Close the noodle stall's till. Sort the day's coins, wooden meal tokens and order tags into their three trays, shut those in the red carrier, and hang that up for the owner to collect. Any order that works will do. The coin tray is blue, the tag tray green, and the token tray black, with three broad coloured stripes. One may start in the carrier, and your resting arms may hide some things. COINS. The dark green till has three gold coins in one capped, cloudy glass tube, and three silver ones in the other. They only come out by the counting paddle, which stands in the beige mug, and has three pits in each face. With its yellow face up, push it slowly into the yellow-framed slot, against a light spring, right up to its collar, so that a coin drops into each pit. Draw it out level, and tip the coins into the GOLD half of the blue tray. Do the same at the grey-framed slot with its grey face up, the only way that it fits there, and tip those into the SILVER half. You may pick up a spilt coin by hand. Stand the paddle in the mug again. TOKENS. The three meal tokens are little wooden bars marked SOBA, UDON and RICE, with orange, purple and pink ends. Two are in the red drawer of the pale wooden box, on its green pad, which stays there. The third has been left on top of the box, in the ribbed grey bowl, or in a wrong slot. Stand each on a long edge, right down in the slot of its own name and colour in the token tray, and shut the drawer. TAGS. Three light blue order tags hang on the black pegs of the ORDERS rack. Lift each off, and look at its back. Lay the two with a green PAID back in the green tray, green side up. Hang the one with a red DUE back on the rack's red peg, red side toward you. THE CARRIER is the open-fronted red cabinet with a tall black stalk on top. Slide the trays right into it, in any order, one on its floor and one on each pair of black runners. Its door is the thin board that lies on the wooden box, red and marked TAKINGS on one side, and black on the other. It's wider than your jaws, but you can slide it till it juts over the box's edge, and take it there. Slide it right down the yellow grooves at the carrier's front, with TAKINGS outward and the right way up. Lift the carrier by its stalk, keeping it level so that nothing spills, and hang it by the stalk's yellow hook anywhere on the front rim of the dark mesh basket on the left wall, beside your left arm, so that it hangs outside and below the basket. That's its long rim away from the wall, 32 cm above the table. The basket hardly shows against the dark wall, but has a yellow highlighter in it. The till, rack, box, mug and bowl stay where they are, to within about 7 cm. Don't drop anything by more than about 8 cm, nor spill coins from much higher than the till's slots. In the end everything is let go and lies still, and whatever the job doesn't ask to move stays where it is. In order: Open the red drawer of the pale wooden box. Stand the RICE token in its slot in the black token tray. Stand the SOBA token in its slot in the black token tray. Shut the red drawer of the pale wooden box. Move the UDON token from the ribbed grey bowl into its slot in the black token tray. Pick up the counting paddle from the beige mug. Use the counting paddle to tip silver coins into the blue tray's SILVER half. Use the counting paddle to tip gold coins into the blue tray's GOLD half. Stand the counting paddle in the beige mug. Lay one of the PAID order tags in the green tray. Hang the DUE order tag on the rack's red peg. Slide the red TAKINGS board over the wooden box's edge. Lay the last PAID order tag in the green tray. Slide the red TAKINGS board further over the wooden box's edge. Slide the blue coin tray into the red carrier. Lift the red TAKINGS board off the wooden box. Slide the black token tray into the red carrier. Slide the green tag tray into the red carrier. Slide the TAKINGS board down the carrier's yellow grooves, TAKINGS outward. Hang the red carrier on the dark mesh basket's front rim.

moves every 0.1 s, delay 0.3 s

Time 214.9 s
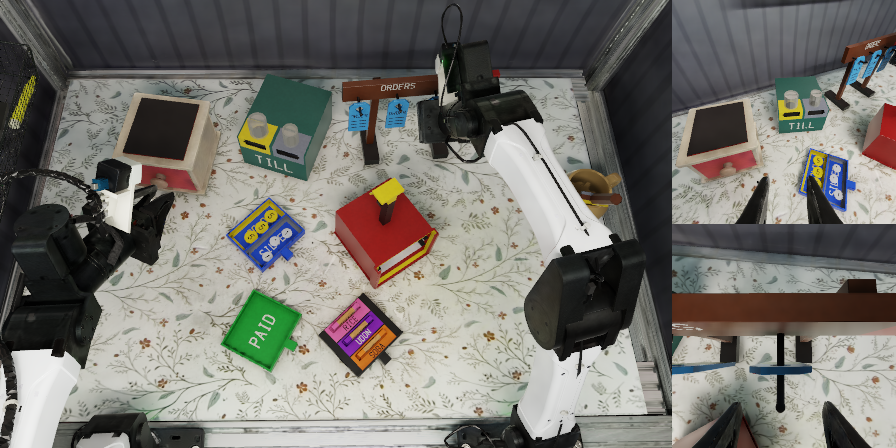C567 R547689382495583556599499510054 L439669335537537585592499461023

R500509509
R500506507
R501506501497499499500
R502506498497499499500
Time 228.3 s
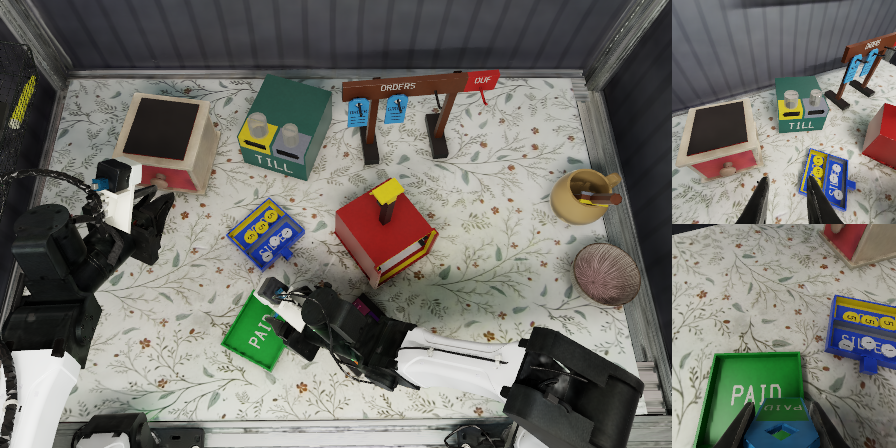C567 R477712304429558540548499588036 L439669335537537585592499461023

hold
hold
hold
hold
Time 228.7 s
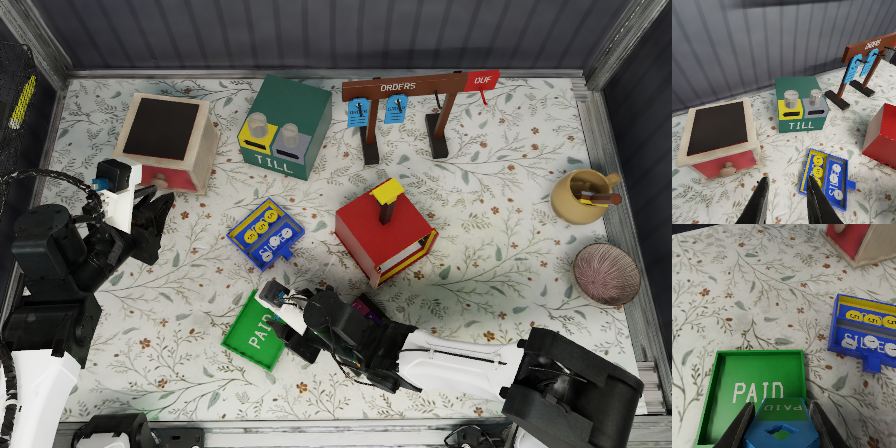C567 R477713303428557539547499588036 L439669335537537585592499461023

R492499504501500503509
R483496508503501506500
R473499511504501509500
R465498514506501512500
R464494516507502513500
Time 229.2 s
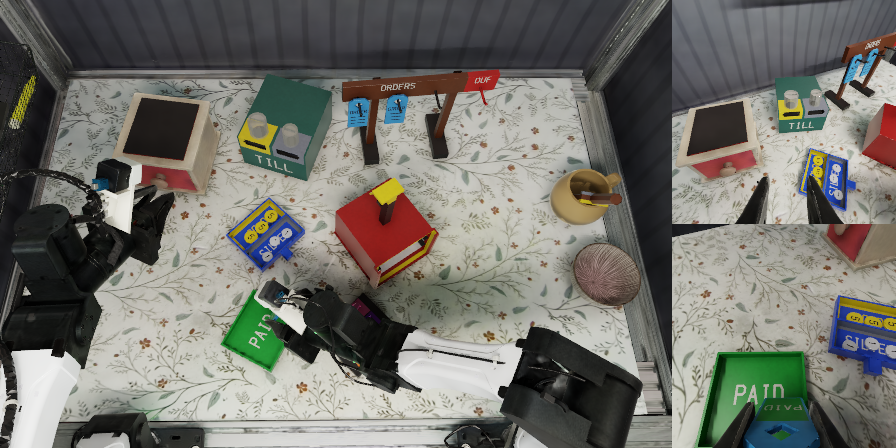C567 R476713303427557539547499588036 L439669335537537585592499461023

R468490516507502514500
R480494511505502511500
R489500508504502507500
R493500507502502503500
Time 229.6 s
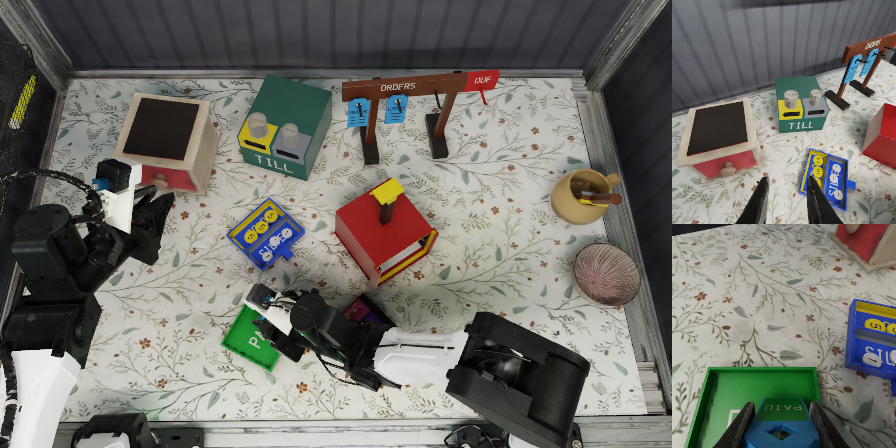C567 R470719304425553539546499589036 L439669335537537585592499461024

R493499506500502501500
R497497505497502495500
R499495504494503490500
R503500502491503484500
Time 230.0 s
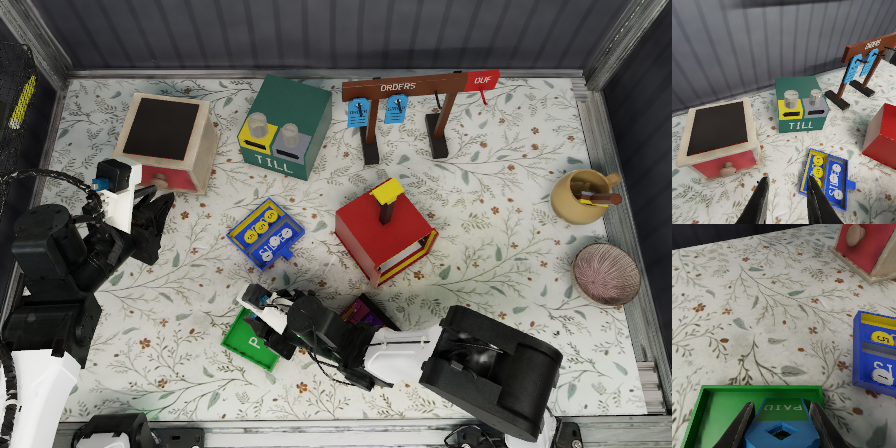C567 R466721306422547541546499589036 L439669335537537585592499461024

R508506499489503480500
R512516497488503477500
R516527496487503475500
R519528495489503477500
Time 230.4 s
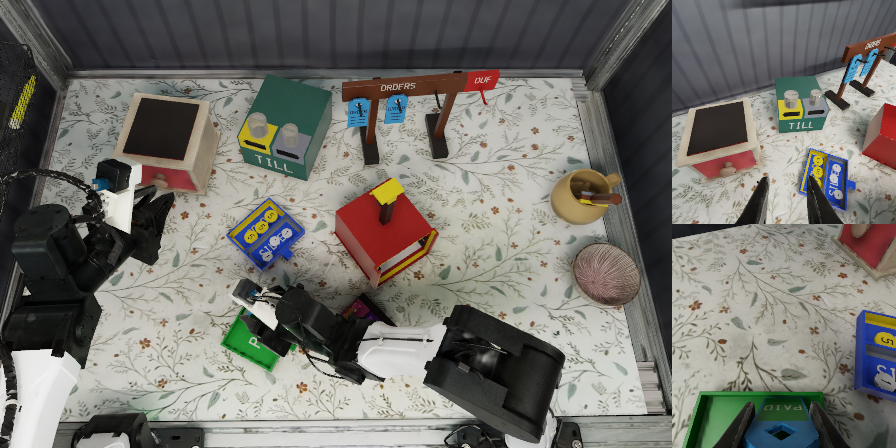C567 R464721307425554538545499589036 L439669335537537585592499461024

R521530494490503479500
R521530493491503482500
R520529493492503484500
R522532491493501485500
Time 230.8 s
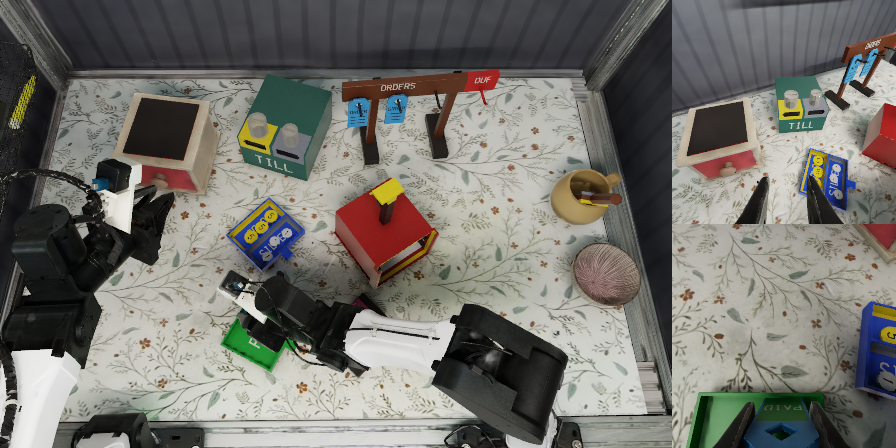C567 R463721307433565535545499589036 L439669335537537585592499461024

R523534488493499486500
R523534488494499486514
R523534489494500486509
R520529491495500488500
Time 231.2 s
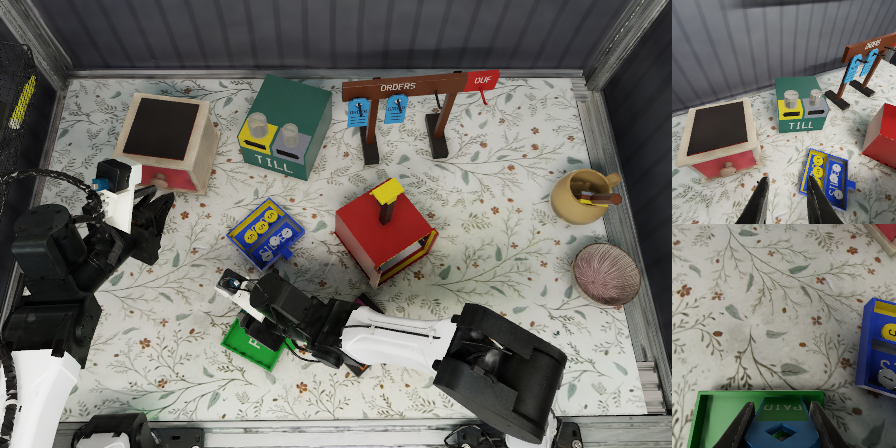C567 R463721307435568534545499589036 L439669335537537585592499461024

R511514495497500493500
R506506497498501496500
R505506498498501496500
R504504499499501497500
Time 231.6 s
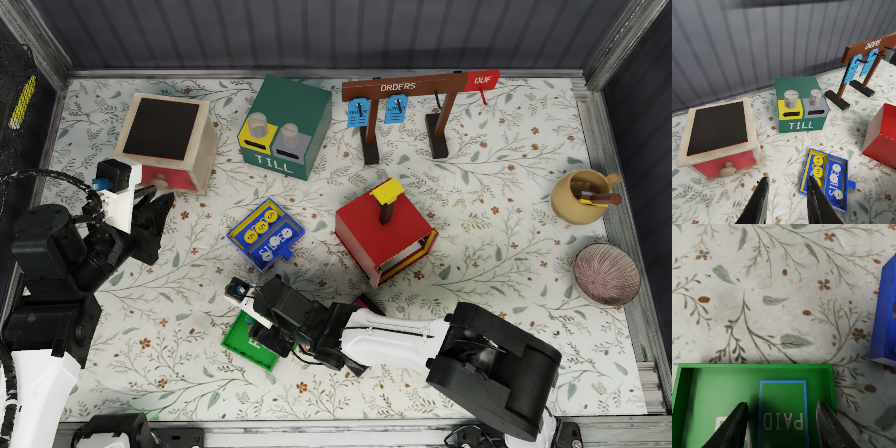C567 R468728305441575530545499589045 L439669335537537585592499461024

R501487503500502500500
R497471507501504502500
R499455513502506503500
R501441519502507504500
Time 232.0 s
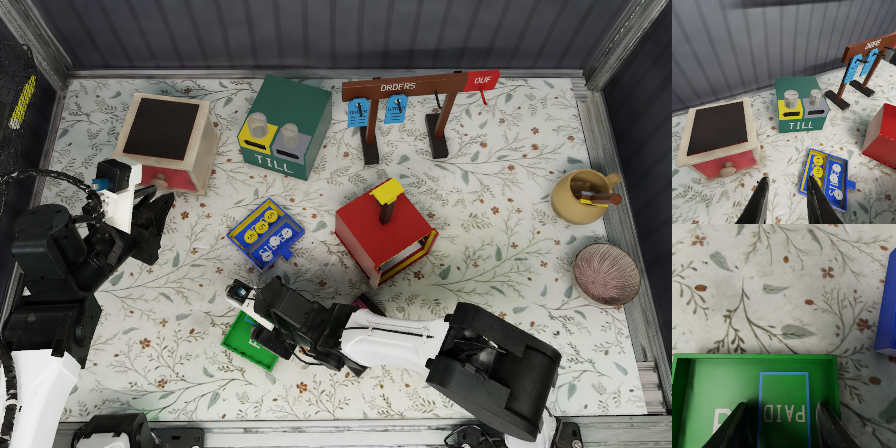C567 R469729304444577529545499589045 L439669335537537585592499461024

R505429533502513504500
R510427544501518502500
R517436553498523499509
R522446554496525496509
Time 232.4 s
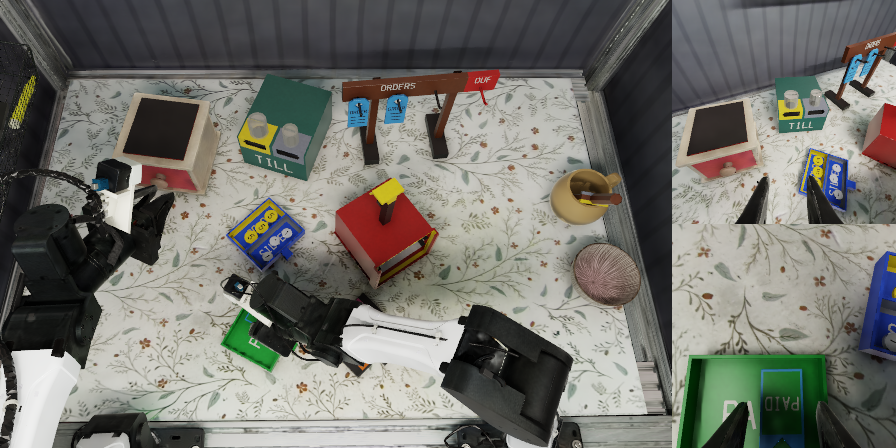C567 R469722305445578530546499589045 L439669335537537585592499461024

R528452553496526495506
R532457553496526495500
R534474548497523495500
R535485542497520496500
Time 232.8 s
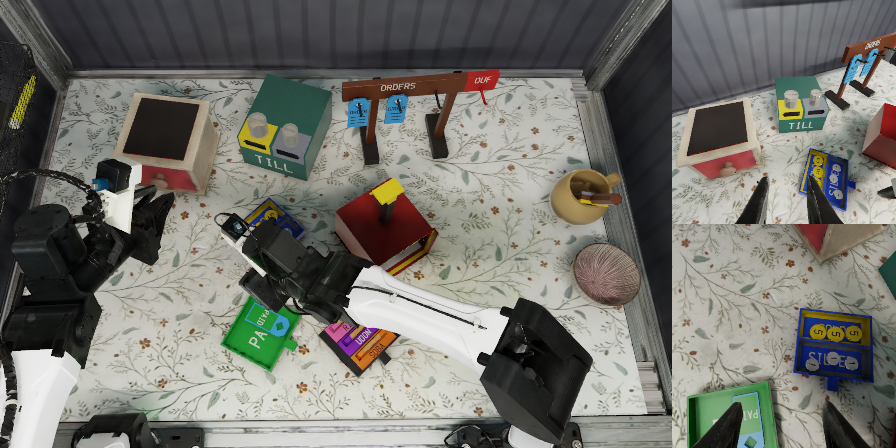C567 R470701322450577541563499578054 L439669335537537585592499461024

R533490538498518497500
R523491529499514498500
R521486531501513500500
R522484534502514502500
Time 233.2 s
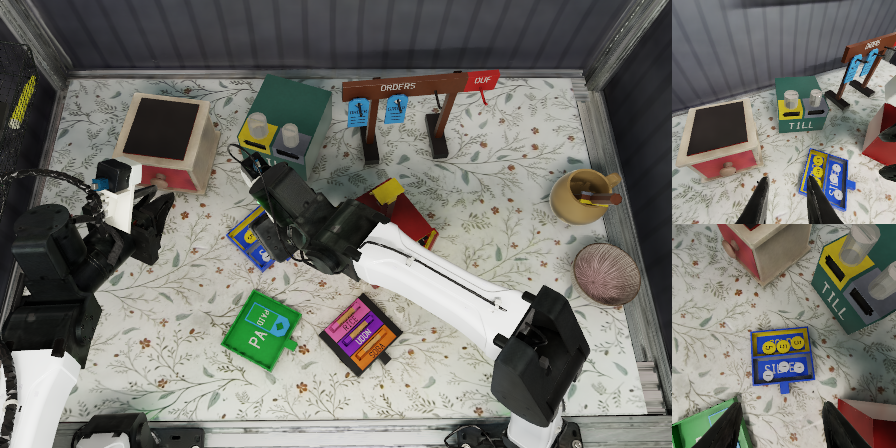C567 R479690337461578549577499563054 L439669335537537585592499461024

R525482541503515502500
R522484536503513502500
R523485535503513502500
R524487534503514502500
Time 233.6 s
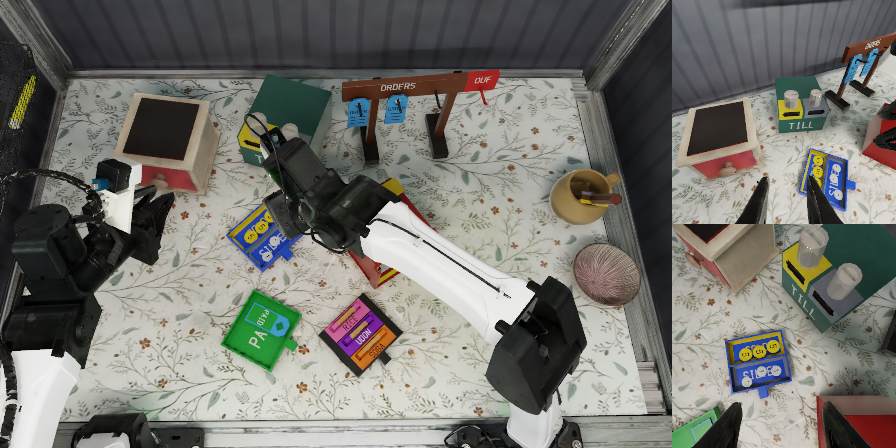C567 R485688346468579552584499554054 L439669335537537585592499461024

R526486540503515503500
R523487535503514502500
R527490534503515502500
R529493532502516501500
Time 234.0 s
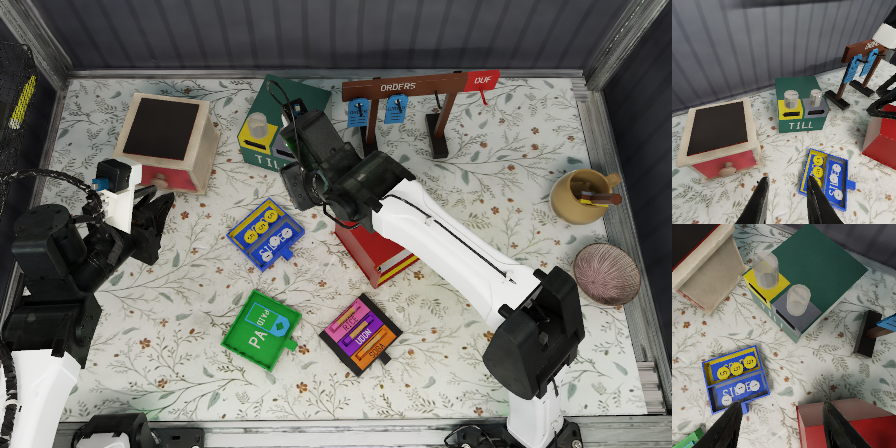C567 R491684356473578557589499545054 L439669335537537585592499461024

R532495534502517502500
R528495531502515502500
R527500525502514501500
R522502519501512501500
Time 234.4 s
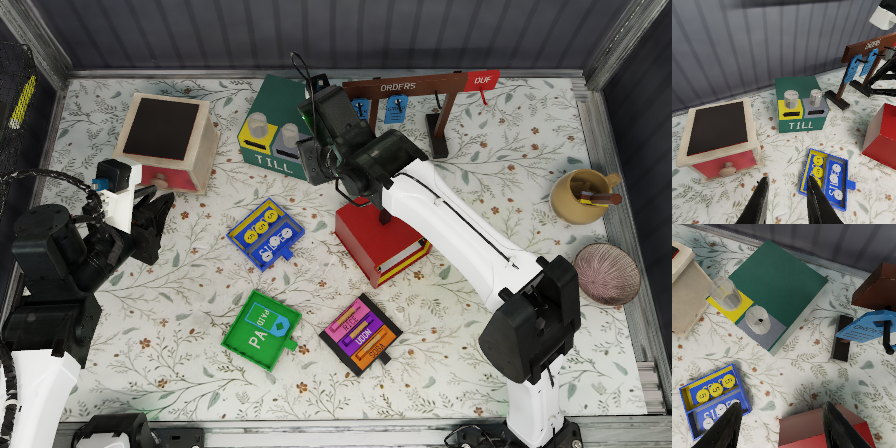C567 R498683365479577561594499533054 L439669335537537585592499461024

R519504517501511501500
R517505516501510500500
R517504515502509500500
R515501513502508501500
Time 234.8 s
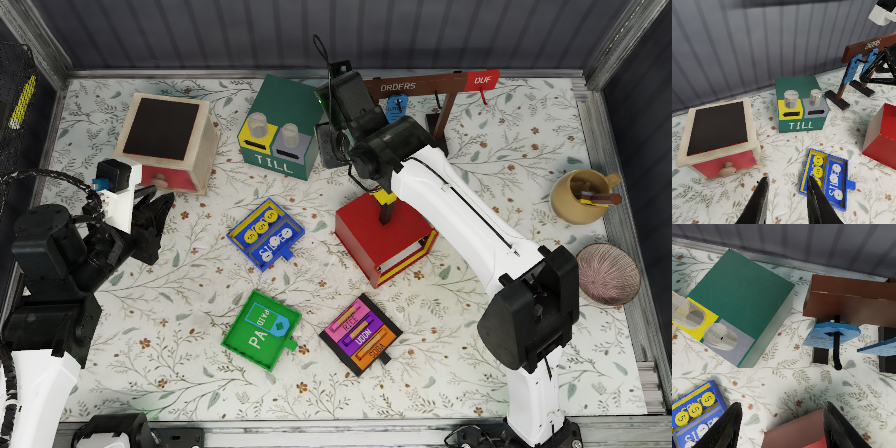C567 R506685371486577562597499523054 L439669335537537585592499461024

R513500512503508501500
R511500511503507501500
R510502511502507501500
R511504511502507501500
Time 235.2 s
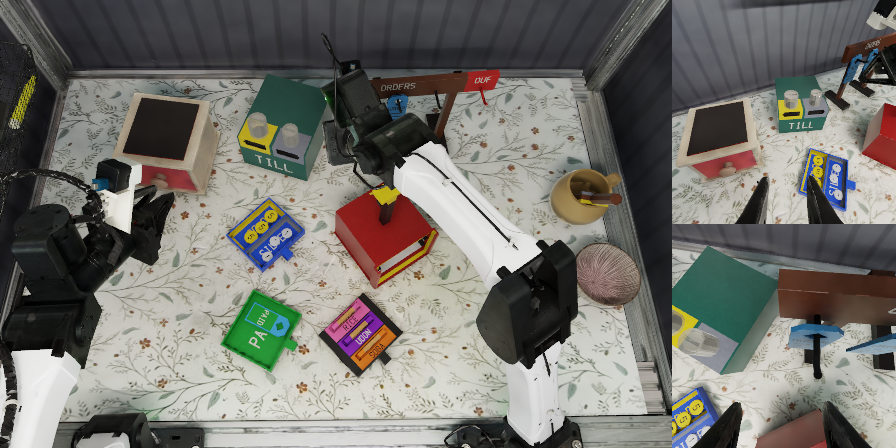C567 R509687373489578562598499518054 L439669335537537585592499461024

R511505512501507500500
R510504511502506500500
R508502510502505500500
R506498508503504501500
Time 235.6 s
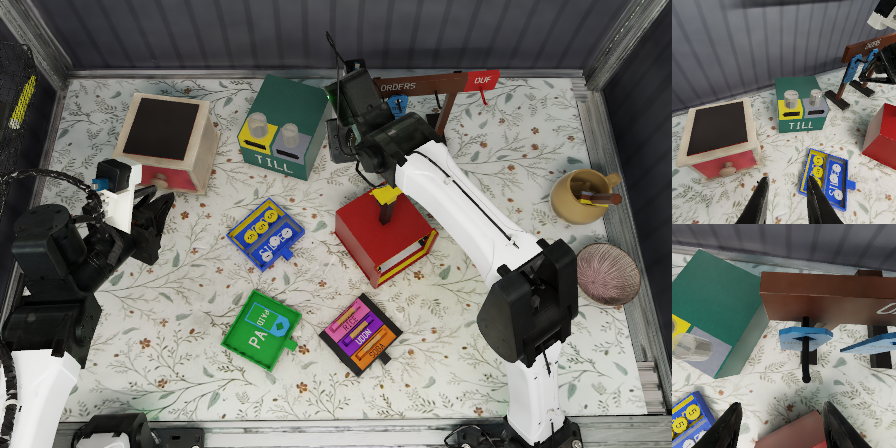C567 R510688374491578562599499515054 L439669335537537585592499461024

R506496508503504501500
R506496508503504501500
R506497508503504501500
R505497507502504501500
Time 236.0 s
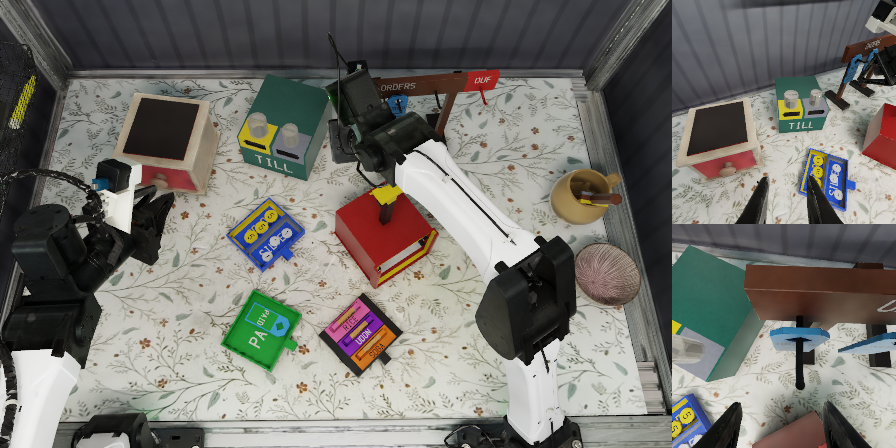C567 R511689375492578562599498514054 L439669335537537585592499461024

R504498505502503501500
R501499502
hold
hold
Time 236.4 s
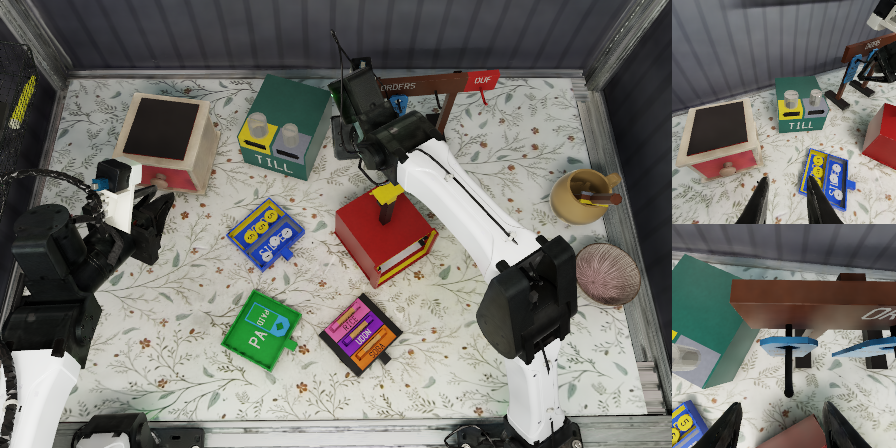C567 R513688376494577564599499511054 L439669335537537585592499461024

hold
hold
hold
hold
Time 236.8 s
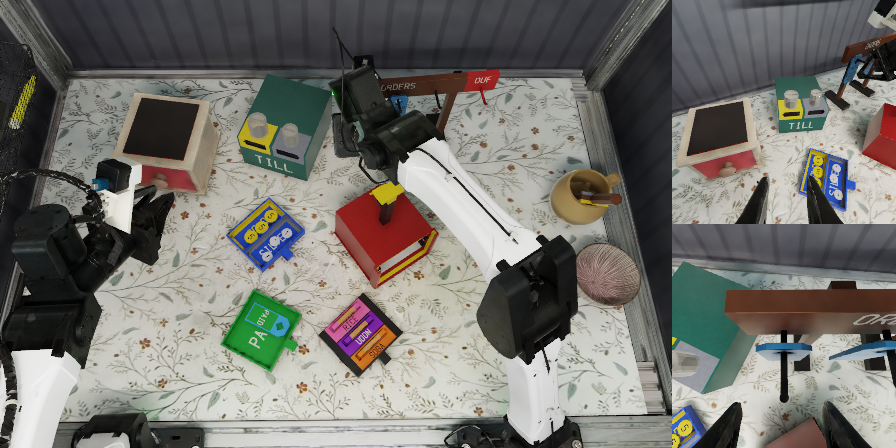C567 R513688377494576565599499510054 L439669335537537585592499461024

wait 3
R498503503499498499500
R497506507498497499500
R496509513498497499500
R496507517498497500500
R498503515
R499498513
